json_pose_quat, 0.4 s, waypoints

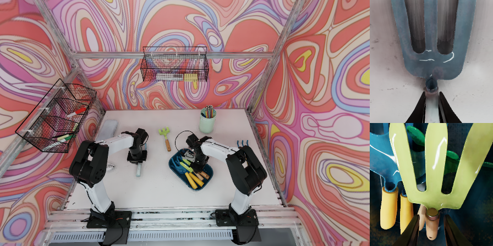R 240 -131 45, -5 5 -100, 82 -57 -7, 37. L 291 213 23, -4 6 -100, 0 -100 -6, 20. Camera -126 -54 899, 64 -1 -77, -1 -100 0
{"right": {"position": [0.240, -0.131, 0.045], "rotation": [0.036, -0.885, -0.464, 0.011], "gripper": 0.037}, "left": {"position": [0.291, 0.213, 0.023], "rotation": [0.029, -0.999, -0.002, 0.021], "gripper": 0.020}}

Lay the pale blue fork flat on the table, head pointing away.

{"right": {"position": [0.237, -0.135, 0.035], "rotation": [0.029, -0.888, -0.458, 0.030], "gripper": 0.036}, "left": {"position": [0.290, 0.213, 0.020], "rotation": [0.031, -0.999, -0.001, 0.024], "gripper": 0.037}}
